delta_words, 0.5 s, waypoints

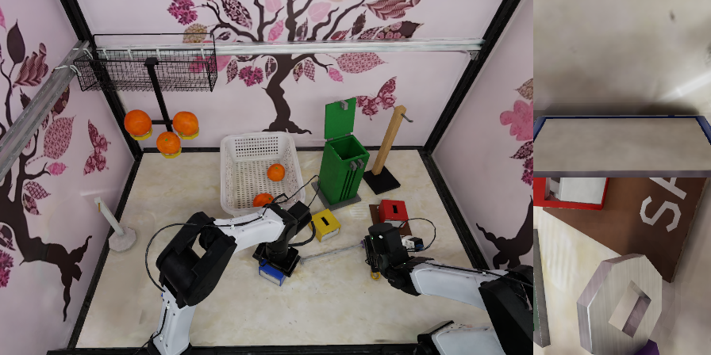R 308 824 451, 6 68 73, 22 71 -67, 24. L 22 842 386, -1 100 0, 87 0 -50, 72. Camera 873, 0 76 65, 100 1 0

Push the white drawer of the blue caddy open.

R right 0 tipaway 0 close 24 L right 1 up 11 near 1 cw 20 close 11
